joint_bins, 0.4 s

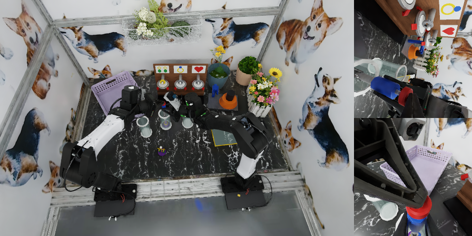R joints 34 99 56 24 -26 -9, 358 45 179, 42 85 -31, 90 -44 0, 21. L joints -23 83 60 -8 30 -74, 358 57 229, 49 -75 -45, 25 -37 90, 0. Camera -197 1 977, 52 -1 -85, -6 -100 -2

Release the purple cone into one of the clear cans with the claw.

128 128 128 128 128 128 0 128 130 120 138 128 128 0
